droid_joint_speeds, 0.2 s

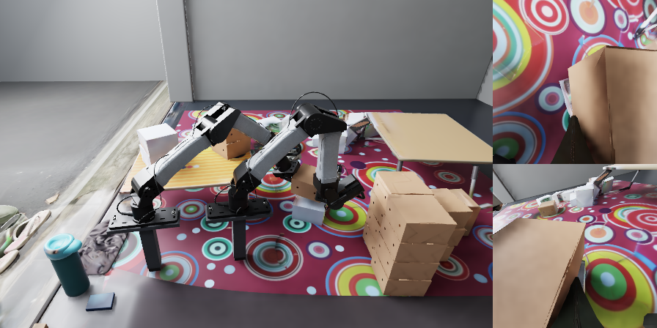R joints -90 136 50 31 -61 -43, 151 -517 139, 88 -26 -40, -35 -93 -15, 0. L joints -64 152 115 -23 11 -25, 237 -409 140, 5 -52 -85, -68 -64 35, 0. Camera -765 -50 822, 86 -14 -50, -16 -99 0

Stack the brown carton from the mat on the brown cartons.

[0.21, -0.21, 0.07, -0.37, -0.21, -0.14, 1.00, 0.13, -0.18, -0.26, -0.02, -0.03, -0.10, 1.00]
